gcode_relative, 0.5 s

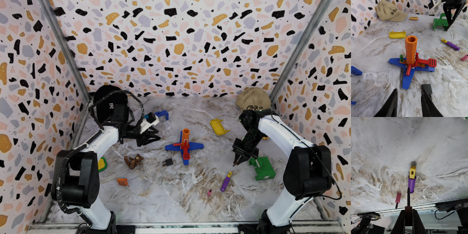R 253 -221 117, -24 25 -94, -50 -86 -10, 9. L 358 128 166, 22 -85 -48, -96 -27 3, 31. Camera -139 70 867, 65 -3 -76, -2 -100 3

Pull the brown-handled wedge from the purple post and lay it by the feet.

T1 G91 G1 X35.1 Y3.8 Z-8.5 A-8.9 B-16.9 C6.8 S0.0
T2 G91 G1 X0.0 Y0.0 Z0.0 A0.0 B0.0 C0.0 S31.9
